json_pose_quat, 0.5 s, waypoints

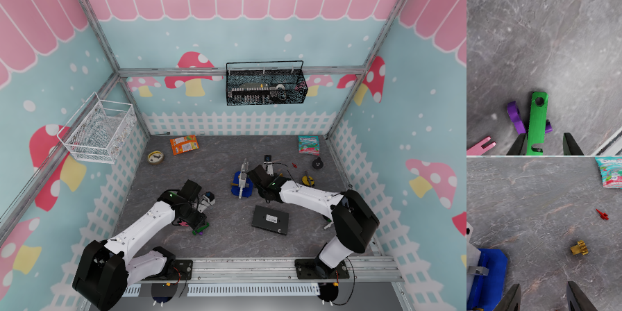R 362 -116 125, 77 -19 -61, -16 -98 11, 42. L 167 177 71, 7 -30 -95, -67 -73 18, 32. Camera -125 46 876, 63 -1 -78, -1 -100 0
{"right": {"position": [0.362, -0.116, 0.125], "rotation": [0.085, 0.896, -0.046, 0.433], "gripper": 0.042}, "left": {"position": [0.167, 0.177, 0.071], "rotation": [0.128, 0.925, -0.348, 0.087], "gripper": 0.032}}

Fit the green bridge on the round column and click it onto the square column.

{"right": {"position": [0.360, -0.116, 0.122], "rotation": [0.086, 0.899, -0.042, 0.427]}, "left": {"position": [0.153, 0.188, 0.051], "rotation": [0.098, 0.906, -0.400, 0.101], "gripper": 0.031}}
